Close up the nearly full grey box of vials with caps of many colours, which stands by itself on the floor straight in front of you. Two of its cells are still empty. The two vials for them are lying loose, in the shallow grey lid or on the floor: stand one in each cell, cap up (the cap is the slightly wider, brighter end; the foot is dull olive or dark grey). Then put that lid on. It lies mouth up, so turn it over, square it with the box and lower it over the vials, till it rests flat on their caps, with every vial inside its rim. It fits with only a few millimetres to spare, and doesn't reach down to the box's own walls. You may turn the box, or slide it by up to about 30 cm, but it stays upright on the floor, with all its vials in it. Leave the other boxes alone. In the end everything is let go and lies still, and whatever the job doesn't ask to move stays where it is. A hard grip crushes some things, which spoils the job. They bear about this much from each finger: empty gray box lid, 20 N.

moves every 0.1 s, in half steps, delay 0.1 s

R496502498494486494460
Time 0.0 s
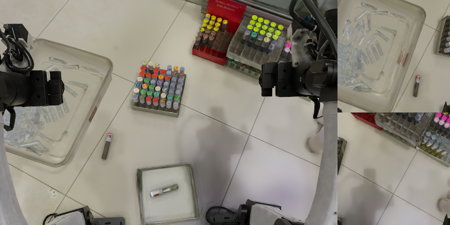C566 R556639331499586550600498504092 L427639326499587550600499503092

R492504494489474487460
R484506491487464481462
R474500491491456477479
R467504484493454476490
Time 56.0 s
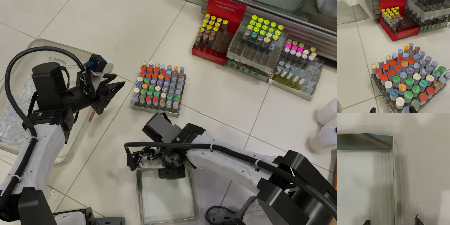C566 R492710298475597498490499600038 L463672350568539562568499426028

R502510496
R502508498
R502508498
R502508498
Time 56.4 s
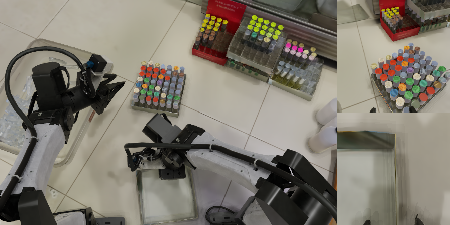C566 R492711298475597498490500600038 L463672350568539562568499426028

R502506498
hold
hold
hold
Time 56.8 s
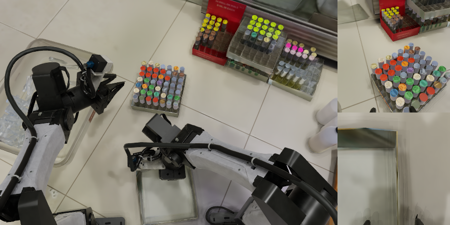C566 R492711297476597497490500600038 L463672350568539562568499426028

R500500500500498500468
R500500500500498500468
R500500500500498500487
hold
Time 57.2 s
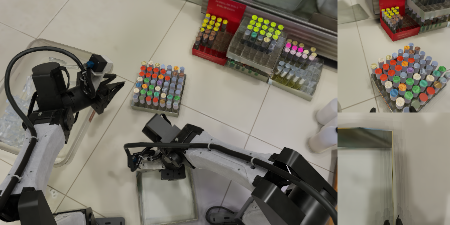C566 R492712297476597497490501600004 L463672350568539562568499426028

hold
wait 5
R502474504
R504448506
R503422522502504504500
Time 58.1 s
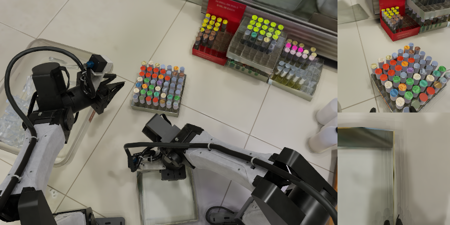C566 R494711295481598493489505599004 L463672350568539562568499426028

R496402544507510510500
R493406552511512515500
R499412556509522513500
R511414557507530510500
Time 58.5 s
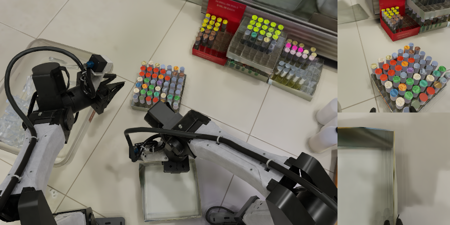C566 R495701300480598495494504600003 L463672350568539562568499426028

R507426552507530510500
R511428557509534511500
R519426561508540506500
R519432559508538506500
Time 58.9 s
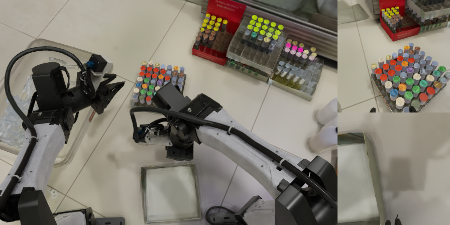C566 R498692307479598498507503600002 L463672350568539562568499426028

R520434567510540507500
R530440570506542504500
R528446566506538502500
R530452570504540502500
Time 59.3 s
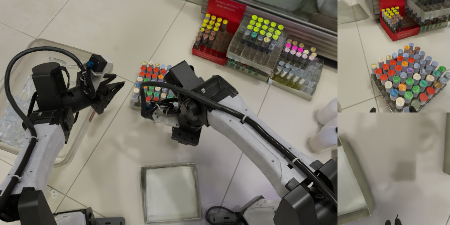C566 R502684316477597504526502597002 L463672350568539562568499426028

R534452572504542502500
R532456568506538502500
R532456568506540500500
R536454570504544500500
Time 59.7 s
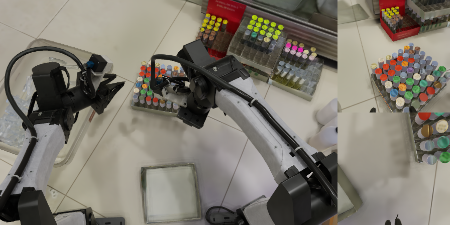C566 R507679326478597508542502591002 L463672350568539562568499426028

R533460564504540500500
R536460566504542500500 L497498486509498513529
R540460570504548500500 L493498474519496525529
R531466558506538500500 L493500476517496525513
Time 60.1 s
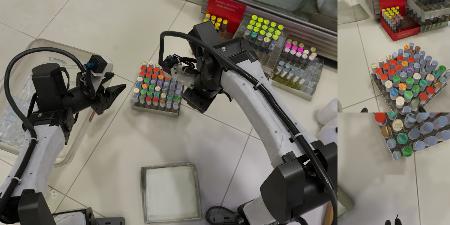C566 R512674337481597512560502580002 L463671348566539565569504427056

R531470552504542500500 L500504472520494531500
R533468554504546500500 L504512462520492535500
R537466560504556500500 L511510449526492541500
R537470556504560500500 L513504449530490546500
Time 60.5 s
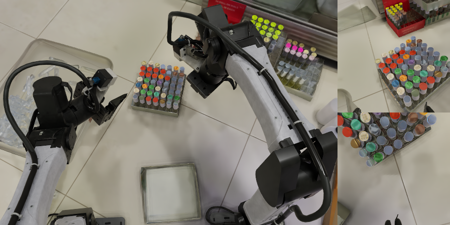C566 R516671344483597515573502569002 L463670342559540570569520431056

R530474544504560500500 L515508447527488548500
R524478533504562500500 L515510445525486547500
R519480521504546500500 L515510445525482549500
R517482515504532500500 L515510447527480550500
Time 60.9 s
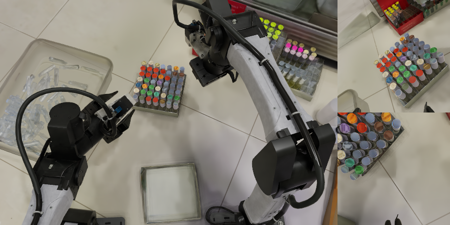C566 R518670350488597519587501549002 L470668331551538577563545437056

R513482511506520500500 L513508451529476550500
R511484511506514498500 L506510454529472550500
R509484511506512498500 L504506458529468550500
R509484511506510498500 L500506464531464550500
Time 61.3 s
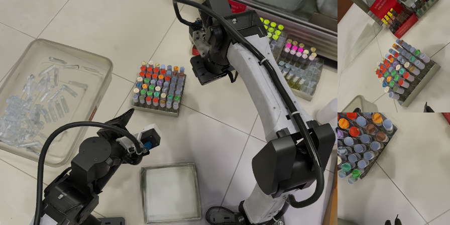C566 R519670350490598520591501542002 L480667318544534583551567445056

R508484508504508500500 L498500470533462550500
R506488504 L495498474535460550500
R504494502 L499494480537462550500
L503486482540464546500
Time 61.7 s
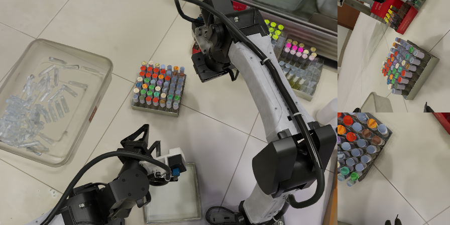C566 R520668351491597522592500538002 L487669310532531590536584459056

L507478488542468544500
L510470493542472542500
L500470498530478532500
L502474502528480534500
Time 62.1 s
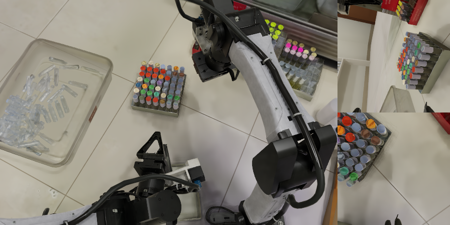C566 R520668351491597522593500538002 L491669308515518597517596479056

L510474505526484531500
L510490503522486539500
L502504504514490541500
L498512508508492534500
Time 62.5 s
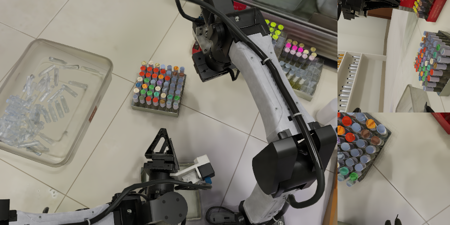C566 R520667351491597522593500538002 L495665309510507599516598491056

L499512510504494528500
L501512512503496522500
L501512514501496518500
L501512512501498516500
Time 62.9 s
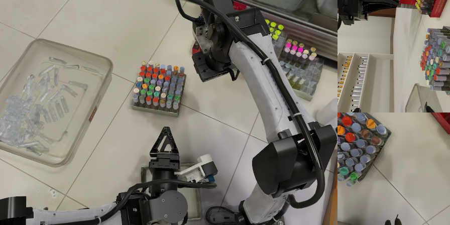C566 R520668351491597522593500538002 L496665311507505600507600495056

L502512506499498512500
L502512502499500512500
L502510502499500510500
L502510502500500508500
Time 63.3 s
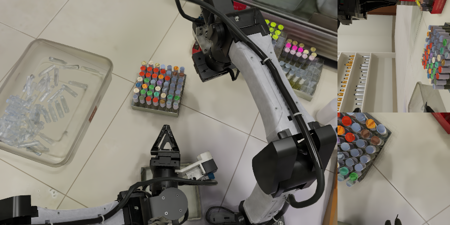C566 R520668351491597522593500538002 L495665311506505600504600495056

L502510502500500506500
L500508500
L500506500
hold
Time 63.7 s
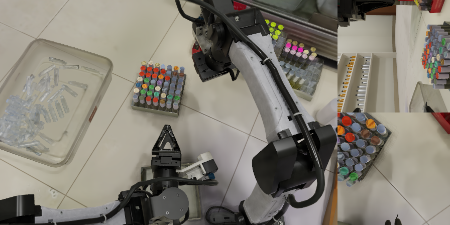C566 R520668351491597522593500538002 L496666312506505600502600495056

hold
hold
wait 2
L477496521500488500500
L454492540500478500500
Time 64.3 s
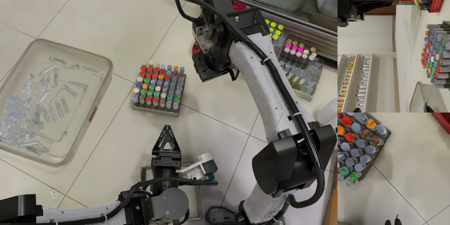C566 R520668351491597522593500538002 L495666313504505600502600495056

L456492538500478500500
L452488537500478498500
L444482541500474498500
L435478545500470496500
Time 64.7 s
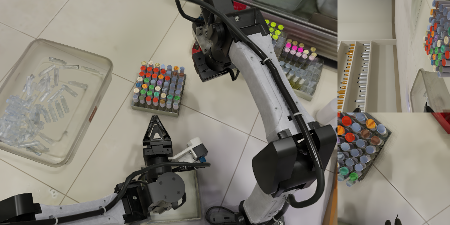C566 R520668351491597522593500538002 L487667319491506599500600494056

L434472542502470492500
L432466540507470488500
L434462538507470486500
R498502496500488500537 L432462534507470488500
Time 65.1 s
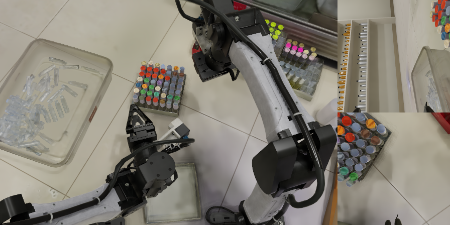C566 R520668351491597522593500538002 L473667326472506596498600493056

R496504492500478500537 L430460532507470488500
R495506488500468500517 L430458530509470488500
R489510477500464500500 L429460524509470488500
R484514467500462502500 L427460520509470488500
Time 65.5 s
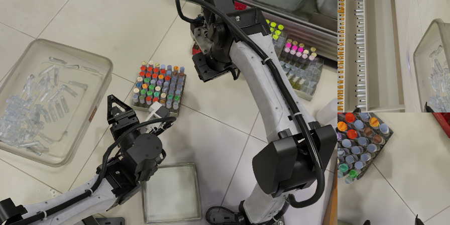C566 R520668351490597521588499548038 L458665332452507588499600492056

R480514459500460502500 L427460518511470489500
R473508450504460504500 L425458514513470489500
R467506444504458504500 L423460510513470491500
R465508440504458504500 L424458506513470491500
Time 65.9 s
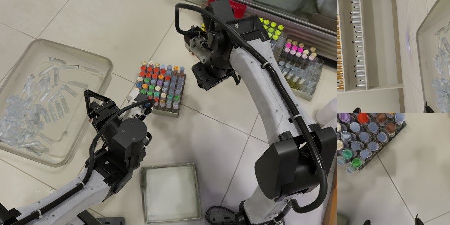C566 R519672347488598518580500559038 L445664333439507579501600492056

R461514438504458504500 L422458502512470493500
R462518434502458504500 L422456498510470493500
R460520430502458504500 L422458496510470495500
R458524424502456504500 L424456492512472495500
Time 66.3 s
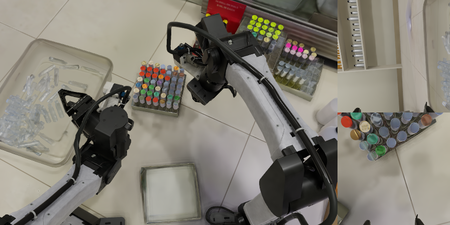C566 R515675338484598515568500574038 L430663332425507566502600492056

R456526418502456504500 L423458488512470495500
R460524426502460504500 L437460489512476495500
R460526426502460504500 L447460487512478497500
R460532422500458504500 L451462487512480497500
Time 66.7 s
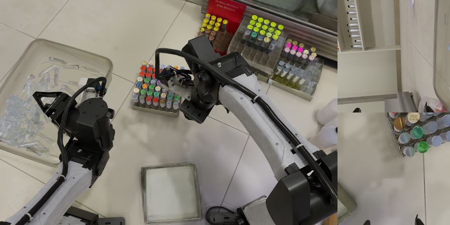C566 R509679328481598512552499586038 L417661330415507552504600494056

R464528424500462504500 L459462488512484497500
R464530424500460506500 L465462488512486497500
R464534422500458506500 L466462490512486497500
R470532430500464504500 L472464492512488499500
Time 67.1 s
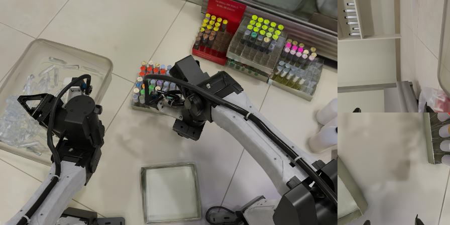C566 R504685318479597508535500594038 L409660326410507543505600494056

R470534430500460504500 L486466499512494499500
R472536432500460504500 L496470502512498499500
R477532439498464504500 L500472504510500499500
R481530447498466504500 L500472504510500499500
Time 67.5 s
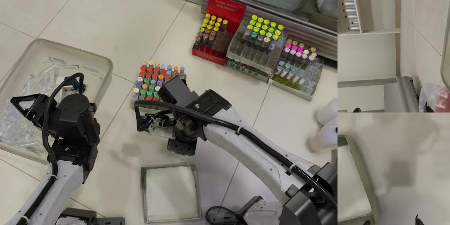C566 R499690309478597504516500599038 L407659325408506539505600495056

R483526453500466504500 L500472504510500499500
R485526453500468504500 L500472504510500499500
R488524457498470504500 L500474504508500498500
R494516468498478504500 L500482502
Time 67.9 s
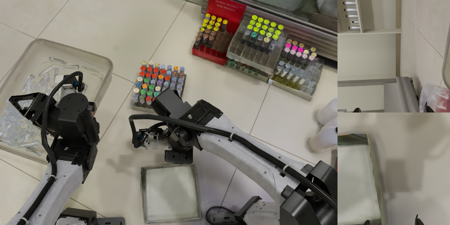C566 R497695304478597500501500600038 L407657326408505540505600499056

R496516472498484504500 L500492500
R495518474498488504500
R496522472498488504500
R496522472498490504500
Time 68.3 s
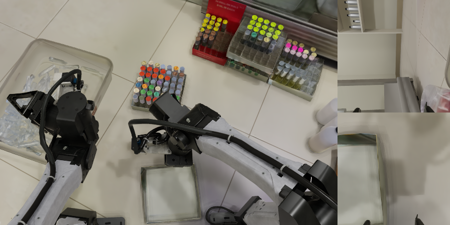C566 R496697303477597500496499600038 L407656326408505540505600499056

R496524470496490502500
R498520472496490502500
R499514476496492502500
R501512478496494502500
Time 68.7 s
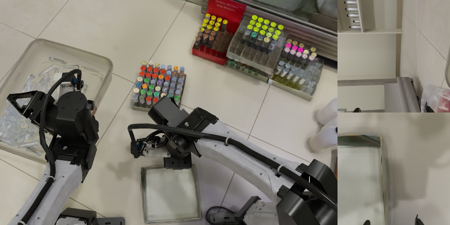C566 R496698302477597500494499600038 L407656326408505540505600499056

R499512478496494502500
R499512478496494502500
R499510478496494502500
R499506484498494502500
R499500490
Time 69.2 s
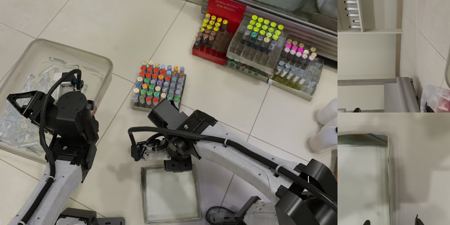C566 R496700300477597498492501600038 L407656326408505540506600499056

R498498496
R500496498
hold
hold
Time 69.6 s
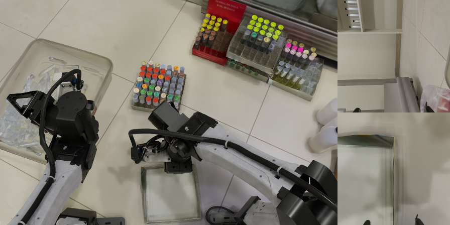C566 R496700299476597497491501600038 L407656326408505540506600499056

hold
hold
R498520500
R498536498
R500536496
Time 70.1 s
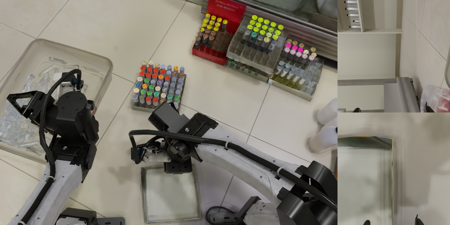C566 R495702300474597499490499600038 L407656326408505540506600499056

R504536494496502496500
R502536498496502496500
R504538496494502496500
R504534496494502494500
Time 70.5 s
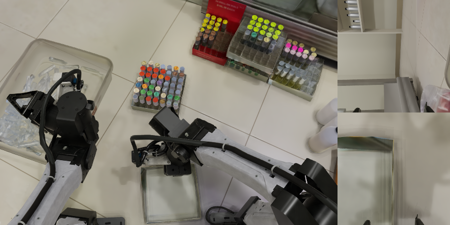C566 R495706299474596499490498599038 L407656326408505540506600499056

R504530496494502496500
R504530496496502496500
R504530496496502496500
R504530496494502496500
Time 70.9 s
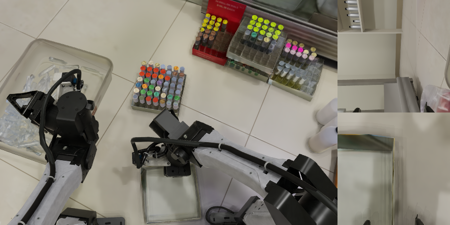C566 R495709299474596499490498599038 L407656326408505540506600499056

R504524496494502494500
R504518496494502496500
R504512498496502496500
R504512498
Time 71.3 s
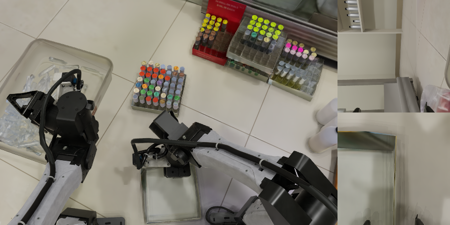C566 R495711299474597498490499599038 L407656326408505540506600499056

R504510498
R504510498
R504508498
R502506500
hold
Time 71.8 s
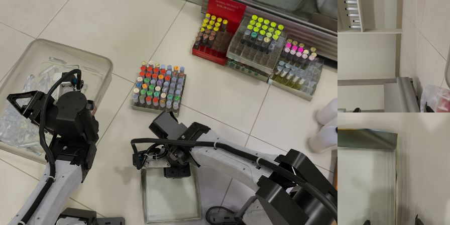C566 R495712299475597497490500599038 L407656326408505540506600499056

hold
hold
R500500500500502500468
R500500500500502500468
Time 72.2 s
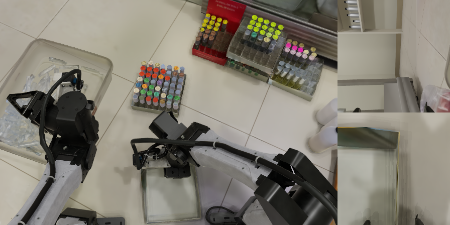C566 R495712299476597497490501599029 L407656326408505540506600499056

R500500500500502500487
hold
hold
hold
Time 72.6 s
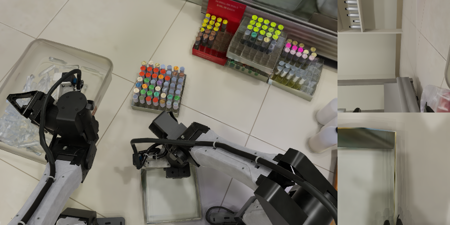C566 R495712299476597497491501600004 L407656326408505540506600499056

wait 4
R494490508504500504500
R485478513508498508500
R494464506504498504500
R504448498500500498500
R498450504
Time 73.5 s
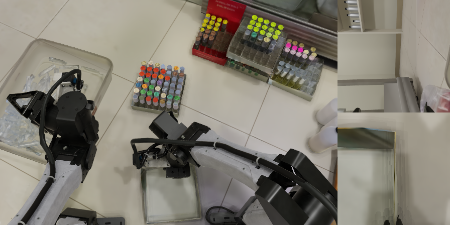C566 R496711298477597496491502600004 L407656326408505540506600499056

R485458517508500506500
R483470517508500506500
R487474513506500506500
R487474513506500506500
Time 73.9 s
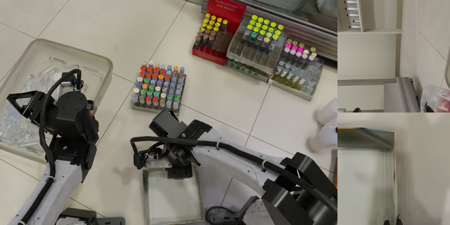C566 R497709297478597495491503600004 L407656326408505540506600499056

R487474513506500506500
R489478511506500504500
R494486508
R498496504
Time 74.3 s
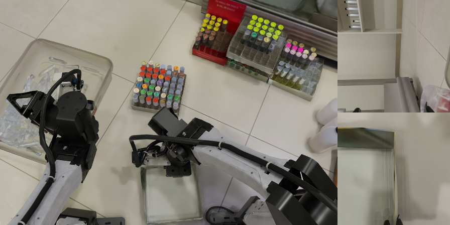C566 R495706298476597497491501600004 L407656326408505540506600499056

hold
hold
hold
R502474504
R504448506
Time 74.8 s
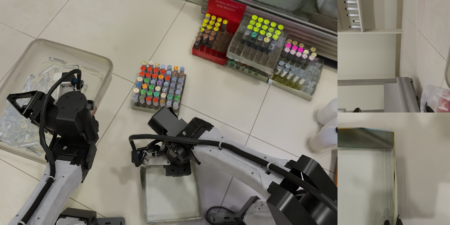C566 R495705299477597497491501600004 L407656326408505540506600499056

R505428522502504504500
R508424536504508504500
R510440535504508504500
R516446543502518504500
